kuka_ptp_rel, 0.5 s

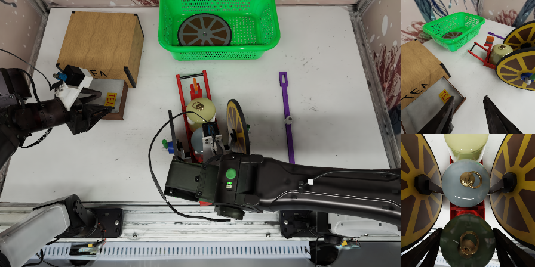R joints 80 88 64 -57 21 69, 116 -31 117, 36 6 -93, 16 -99 0, 80. L joints 15 67 38 -29 52 51, 280 247 153, 51 -67 -55, -79 -62 3, 47. Camera -1 0 700, 34 0 -94, 0 -100 0

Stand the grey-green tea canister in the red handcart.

R: PTP_REL {A1 0.03, A2 0.10, A3 0.14, A4 -0.13, A5 0.01, A6 0.00}
R: GRIP(68.9)
L: GRIP(46.2)
